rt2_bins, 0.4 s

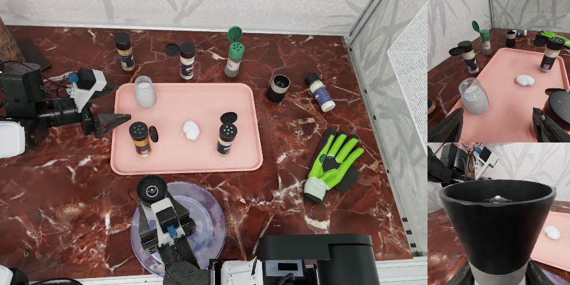R 172 50 108, 92 40 -6, 39 -92 -4, 51. L 397 132 119, 37 -89 -26, -93 -37 -3, 78. Camera 7 -1 711, 43 -11 -89, -6 -99 10

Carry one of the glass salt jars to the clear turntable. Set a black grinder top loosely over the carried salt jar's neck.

0 129 128 128 128 127 128 227 141 134 105 113 128 143 40
